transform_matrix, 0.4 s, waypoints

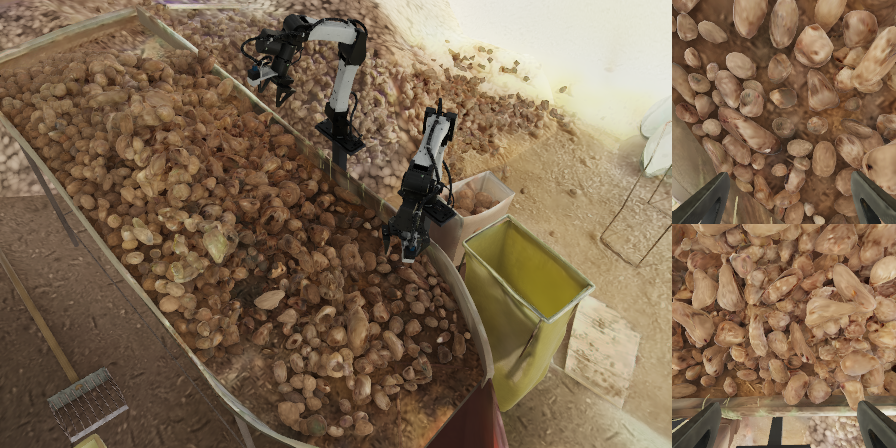R 275 -276 312, 48 -1 -87, -2 -100 0, 94. L 317 396 171, 26 13 -96, 74 -67 11, 88. Camera 1114 997 1516, -42 -47 -78, -75 66 0
right matrix: 0.875 -0.024 0.484 0.275 -0.023 -1.000 -0.008 -0.276 0.484 -0.004 -0.875 0.312; gripper: 0.094
left matrix: 0.625 0.737 0.256 0.317 0.734 -0.667 0.126 0.396 0.264 0.109 -0.958 0.171; gripper: 0.088

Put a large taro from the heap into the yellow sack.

left matrix: 0.789 0.375 0.486 0.363 0.418 -0.908 0.021 0.266 0.449 0.187 -0.874 0.152; gripper: 0.089
